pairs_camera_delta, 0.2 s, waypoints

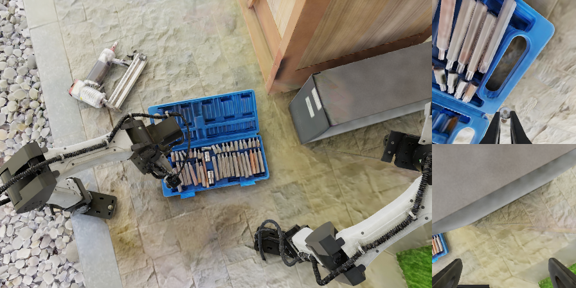R 426 1 824, 10 -29 95, 98 20 -5, 94. L -173 50 1089, 4 28 96, -75 65 -16, 11. Camera 1136, 0 -21 -98

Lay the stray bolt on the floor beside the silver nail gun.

R: position x=+0 y=+0 z=+0 rotation rx=+0.0 ry=+0.0 rz=+0.0 | L: position x=-27 y=-6 z=-3 rotation rx=-0.2 ry=+0.9 rz=-8.0 grip=-2
